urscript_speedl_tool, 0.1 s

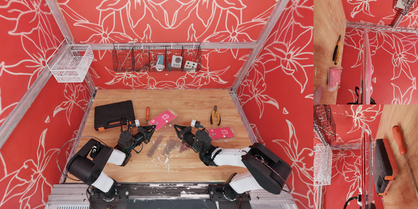R 103 721 435, -63 14 76, 8 99 -11, 1. L -21 722 431, 76 2 65, -4 -100 8, 9. Camera 875, -1 77 64, 100 1 0

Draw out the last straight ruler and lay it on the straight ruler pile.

speedl(in_tool([0.004, -0.030, -0.107, 0.14, 0.00, 0.01]), a=5) # right
rq_move(255) # right
speedl(in_tool([0.004, -0.004, -0.002, 0.00, 0.00, 0.00]), a=5) # left
rq_move(241) # left
